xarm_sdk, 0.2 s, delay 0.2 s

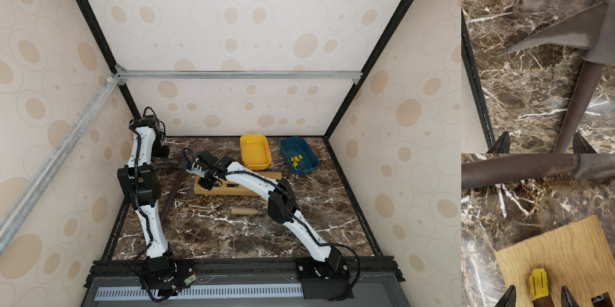R 358 184 91, 25 41 -88, 92 -39 8, 41. L 436 393 157, 9 10 -99, -4 -99 -11, 55. Camera -127 72 886, 64 -2 -77, -2 -100 1
right.set_servo_cartesian([358.4, 183.9, 90.5, 174.7, -28.4, 69.3])
right.set_gripper_position(376)
left.set_servo_cartesian([436.2, 393.3, 157.2, -173.9, -4.8, -2.9])
left.set_gripper_position(508)

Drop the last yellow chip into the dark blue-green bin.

right.set_servo_cartesian([359.3, 186.7, 85.5, 174.7, -30.0, 71.7])
right.set_gripper_position(381)
left.set_servo_cartesian([436.2, 393.3, 157.3, -173.9, -4.8, -2.9])
left.set_gripper_position(514)
